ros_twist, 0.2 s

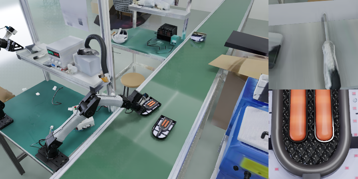R 608 -535 32, 68 -20 -71, -29 -96 -1, 29. L 289 253 452, 85 -10 -53, -12 -99 0, 46. Camera -316 -1040 1018, 67 43 -60, 54 -84 1

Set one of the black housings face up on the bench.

right_twist: {linear: {x: -0.151, y: 0.048, z: 0.183}, angular: {x: 0.03, y: 0.06, z: 0.00}}
right_gripper: {position: 0.000}
left_twist: {linear: {x: 0.004, y: 0.003, z: -0.010}, angular: {x: 0.00, y: 0.03, z: 0.00}}
left_gripper: {position: 0.048}
